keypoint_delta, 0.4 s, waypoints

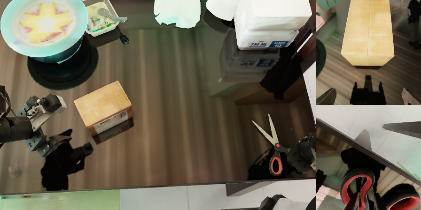R 417 840 190, 0 100 -1, -81 0 -59, 22. L -231 759 260, 61 71 36, 52 -1 -86, 92. Camera 858, 3 92 39, 100 -4 0

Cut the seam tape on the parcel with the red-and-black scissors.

R500506500504499502496499497 L500500500502500496498500504
